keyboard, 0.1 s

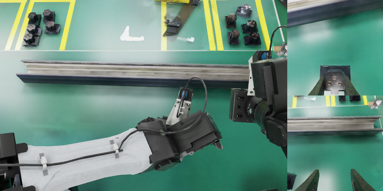R 212 532 244, 6 82 57, 100 -1 -9, 54. L 53 614 208, 17 82 54, 95 -1 -30, 32. Camera 699, -5 89 44, 100 6 0

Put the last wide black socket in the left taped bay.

R> x1 L> a10 r3 w5 x32
